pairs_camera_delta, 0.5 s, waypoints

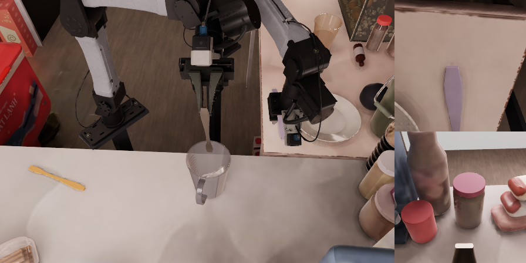R 15 -41 607, -6 95 -30, -99 -2 11, 15. L 239 -31 908, 5 47 88, -100 2 5, 57. Camera 777, -4 -62 -79

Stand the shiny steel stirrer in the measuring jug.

R: position x=-5 y=-7 z=-7 rotation rx=-2.1 ry=+0.7 rz=+0.5 grip=-15 | L: position x=+6 y=-3 z=+2 rotation rx=+0.1 ry=-0.2 rz=+0.1 grip=+1
